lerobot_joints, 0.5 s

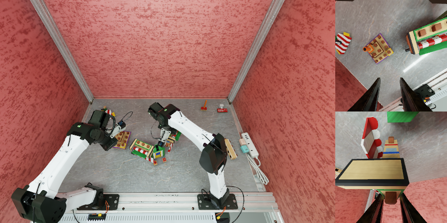R joints 43 114 111 -79 22 -112, 339 -69 171, 36 -18 -91, 44 90 -1, 31. L joints -15 70 70 -70 0 31, 247 240 193, 33 -8 -94, -69 -71 -18, 41. Camera -122 -36 893, 63 -1 -77, -1 -100 1
{"right_j1.pos": 43.3, "right_j2.pos": 113.9, "right_j3.pos": 110.9, "right_j4.pos": -78.5, "right_j5.pos": 22.4, "right_j6.pos": -112.0, "right_grip.pos": 33, "left_j1.pos": -14.9, "left_j2.pos": 70.1, "left_j3.pos": 69.6, "left_j4.pos": -70.0, "left_j5.pos": -0.2, "left_j6.pos": 30.9, "left_grip.pos": 44}

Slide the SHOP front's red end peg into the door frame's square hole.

{"right_j1.pos": 45.5, "right_j2.pos": 114.3, "right_j3.pos": 107.0, "right_j4.pos": -74.4, "right_j5.pos": 23.8, "right_j6.pos": -110.2, "right_grip.pos": 19, "left_j1.pos": -14.9, "left_j2.pos": 70.1, "left_j3.pos": 69.6, "left_j4.pos": -70.0, "left_j5.pos": 0.0, "left_j6.pos": 30.9, "left_grip.pos": 43}
